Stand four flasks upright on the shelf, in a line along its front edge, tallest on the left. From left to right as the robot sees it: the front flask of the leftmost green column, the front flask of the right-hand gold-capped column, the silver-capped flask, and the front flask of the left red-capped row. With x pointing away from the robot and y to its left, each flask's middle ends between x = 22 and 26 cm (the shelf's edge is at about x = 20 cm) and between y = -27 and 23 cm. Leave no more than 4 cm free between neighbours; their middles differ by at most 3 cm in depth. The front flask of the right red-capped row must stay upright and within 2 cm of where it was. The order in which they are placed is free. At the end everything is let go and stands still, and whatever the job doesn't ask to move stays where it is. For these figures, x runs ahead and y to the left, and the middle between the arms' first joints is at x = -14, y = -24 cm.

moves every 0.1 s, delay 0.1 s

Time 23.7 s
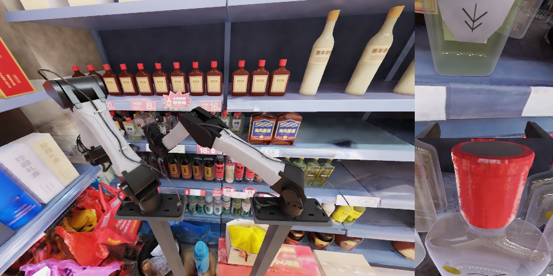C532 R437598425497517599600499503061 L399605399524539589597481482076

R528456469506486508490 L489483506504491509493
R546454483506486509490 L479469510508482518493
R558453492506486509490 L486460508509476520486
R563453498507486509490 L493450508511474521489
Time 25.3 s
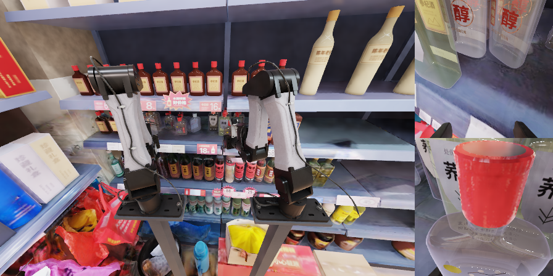C532 R527598413477528593597499524061 L419598404458537583590502544056

R499499491499492500490 L498495505503470505500
R495499490499493500490 L497497505502468506500
R494499490499493500490 L509491524505476504500
R494499490499493500490 L521485543509485503500
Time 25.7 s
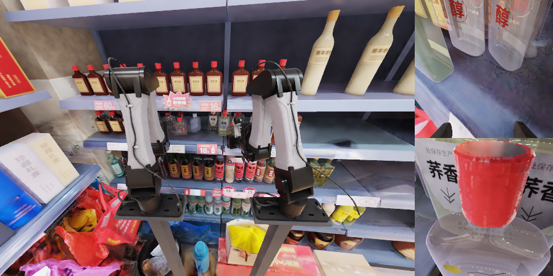C532 R529598413476528593597499525061 L424599409442536574580505560056

R493499490499493501490 L507485539509488503500
R493499490499494501490 L489490524507488502500
R493499489499494501490 L480496504503488502500
R493499490499494501490 L482497498502490502500
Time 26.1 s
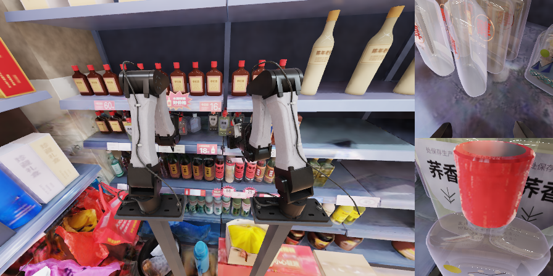C532 R529598413475528593597499526061 L429597422438530573576501564056

R494499490499494501490 L489494498502492502500
R494499490499494501490 L493493500503493501500
R493499490499494501490 L493492500503493501500
R493499489499494501490 L493491500504494501500
